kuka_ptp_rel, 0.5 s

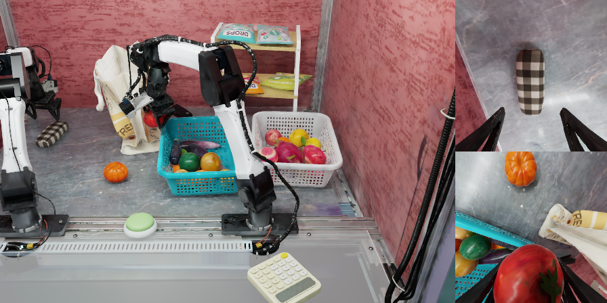R joints 44 115 113 -73 0 -85, 315 1 171, 17 16 -97, 76 60 23, 73. L joints 15 131 120 -67 6 24, 484 411 95, 22 -5 -98, -18 -98 1, 84. Camera -861 -207 761, 86 -1 -52, -1 -100 0

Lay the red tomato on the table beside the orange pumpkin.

R: PTP_REL {A1 6.38, A2 8.87, A3 9.95, A4 0.67, A5 -0.07, A6 -2.50}
R: GRIP(67.7)
L: GRIP(84.5)
